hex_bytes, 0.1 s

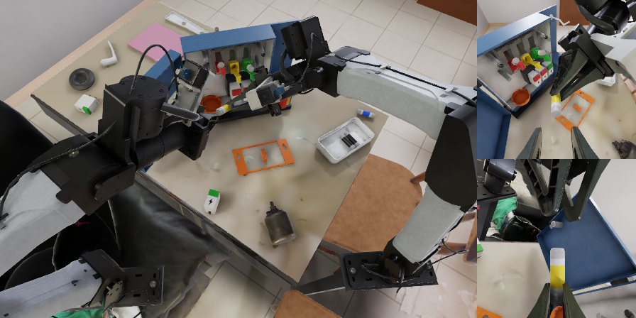R -3 474 376, -92 32 -24, -39 -63 67, 13. L -49 432 319, 52 48 71, 81 0 -59, 32. Camera 693, 2 88 47, 100 -2 0

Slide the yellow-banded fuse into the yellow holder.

800800800800800800FFF7FF808851800800800A76
